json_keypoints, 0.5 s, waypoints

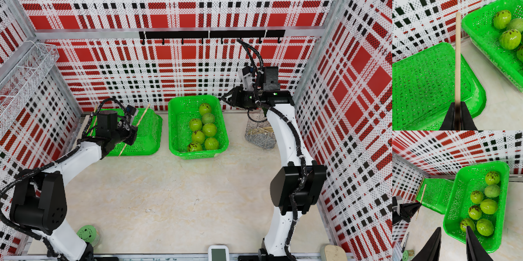R 500 -185 332, 59 63 -51, 31 -76 -58, 30. L 489 194 181, 78 -27 -57, -42 -90 -14, 6. Camera -125 -70 903, 64 0 -77, -1 -100 -1
{"right": {"points": [429.5, -260.7, 392.8, 492.5, -166.5, 346.2, 507.9, -204.0, 317.6]}, "left": {"points": [396.1, 227.1, 249.4, 483.9, 182.9, 179.4, 494.7, 205.9, 183.1]}}

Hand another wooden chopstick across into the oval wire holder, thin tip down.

{"right": {"points": [420.0, -169.1, 404.9, 461.1, -60.0, 367.3, 472.6, -88.9, 328.6]}, "left": {"points": [332.2, 133.7, 290.4, 427.2, 68.9, 254.4, 438.1, 84.0, 261.7]}}
